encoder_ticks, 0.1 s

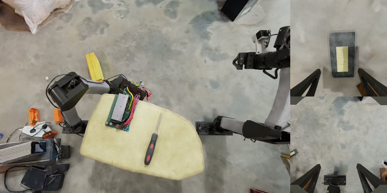R joints -12 76 99 -85 -6 -11, 269 -439 404, 47 1 -88, 0 -100 -1, 92. L joints -46 110 45 -10 4 13, 226 160 29, 13 -22 -97, -87 -50 0, 92. Camera -76 2 985, 29 1 -96, 1 -100 -1
1908,2909,3173,1077,1985,1925,92,1523,3302,2565,1934,2092,2202,92

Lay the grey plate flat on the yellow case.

1908,2909,3173,1077,1985,1925,92,1521,3335,2543,2085,2124,2205,92
